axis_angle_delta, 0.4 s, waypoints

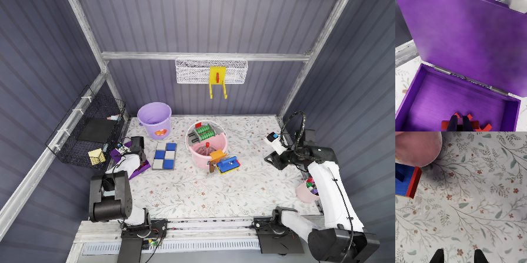R 238 -271 230, 47 34 -81, 56 -83 -3, 28. L 323 422 93, 39 54 -75, 84 -53 6, 6. Camera -141 71 878, 64 -2 -76, -2 -100 1

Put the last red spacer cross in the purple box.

right position: 0.0 0.0 0.0; rotation: 0.29 0.28 0.91 0.1; gripper: 2.8
left position: -2.0 2.3 -1.2; rotation: 0.42 0.06 0.90 9.5; gripper: 0.0
